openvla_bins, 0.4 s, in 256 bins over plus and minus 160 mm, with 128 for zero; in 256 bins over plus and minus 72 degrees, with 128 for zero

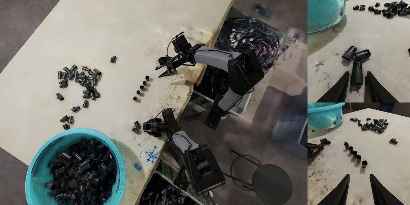R 30 -171 780, -80 40 45, -36 -92 18, 46. L -47 146 819, -85 8 53, 3 -98 19, 42. Camera 848, 0 -18 -98

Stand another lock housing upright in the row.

128 128 128 128 128 128 129 128 128 128 128 128 128 26
